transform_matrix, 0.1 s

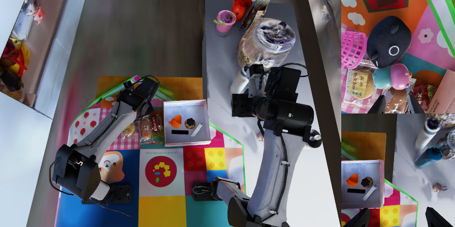R 281 -277 303, 49 0 -87, 0 -100 1, 71. L 333 91 106, 28 13 -95, 42 -91 0, 29. Camera 43 -26 889, 33 -2 -94, -2 -100 1
right matrix: 0.873 0.002 0.487 0.281 0.004 -1.000 -0.003 -0.277 0.487 0.005 -0.873 0.303; gripper: 0.071
left matrix: 0.864 0.418 0.280 0.333 0.399 -0.908 0.126 0.091 0.308 0.003 -0.952 0.106; gripper: 0.029

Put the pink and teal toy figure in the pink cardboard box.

right matrix: 0.873 0.004 0.487 0.281 0.005 -1.000 -0.002 -0.277 0.487 0.004 -0.873 0.303
left matrix: 0.852 0.432 0.295 0.337 0.404 -0.902 0.153 0.099 0.332 -0.011 -0.943 0.102
